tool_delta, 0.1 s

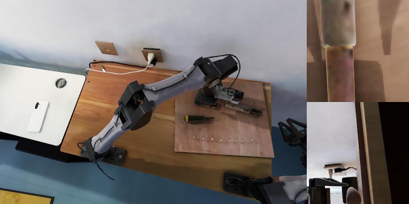R 480 704 125, -54 6 84, -2 100 -8, 50. L 189 670 222, 34 93 -16, -36 -3 -93, 55. Camera 722, -10 94 32, 99 11 0

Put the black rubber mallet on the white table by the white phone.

R500500500500500500499 L498488528504500497496
